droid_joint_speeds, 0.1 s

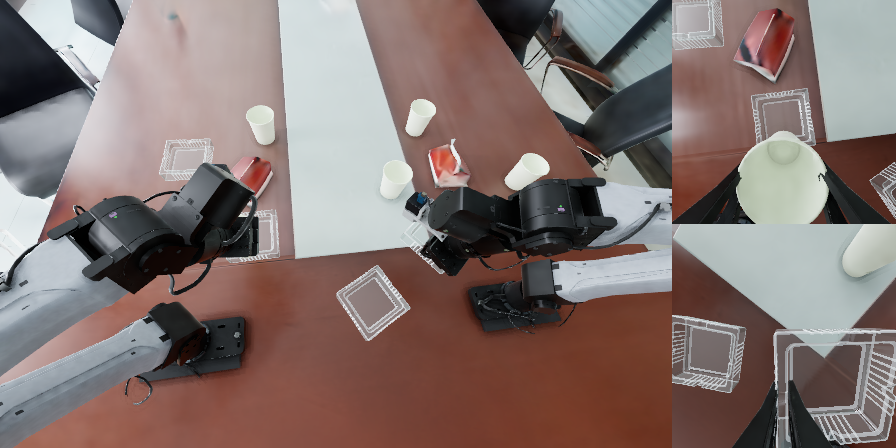R joints 69 68 47 -54 8 29, 108 -138 100, 23 19 -96, 62 -78 -1, 12. L joints -45 51 42 -58 -16 -36, 173 241 129, 47 -7 -88, -12 -99 2, 69. Camera -53 106 597, 43 -11 -89, -13 -99 6

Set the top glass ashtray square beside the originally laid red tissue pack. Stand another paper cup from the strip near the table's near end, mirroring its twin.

[-0.52, -0.02, -0.06, 0.03, 0.00, 0.04, 1.00, 0.85, -0.28, -0.10, -0.02, 0.28, 0.67, 0.28]
